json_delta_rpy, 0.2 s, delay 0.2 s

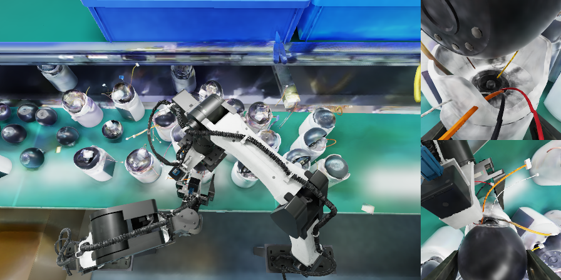R 267 0 168, -6 14 -99, 63 77 7, 72. L 250 1 52, 95 -27 -13, -28 -96 -1, 78. Camera 43 -33 825, 39 1 -92, 1 -100 0

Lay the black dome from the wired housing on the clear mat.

{"right": {"position": {"x": 6.0, "y": -11.4, "z": 22.8}, "rotation": {"roll": 2.3, "pitch": -2.2, "yaw": -2.2}, "grip": 0.72}, "left": {"grip": 0.78}}
